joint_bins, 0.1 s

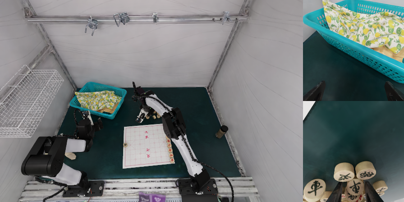R joints 32 147 132 -65 9 -111, 470 -38 24, 23 -4 -97, 60 79 10, 35. L joints -1 89 21 43 -13 -7, 376 330 79, 88 21 -42, 24 -97 1, 93. Camera -127 -52 872, 64 -1 -77, -2 -100 0

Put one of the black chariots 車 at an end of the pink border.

128 128 128 128 128 128 94 128 128 128 128 128 128 255
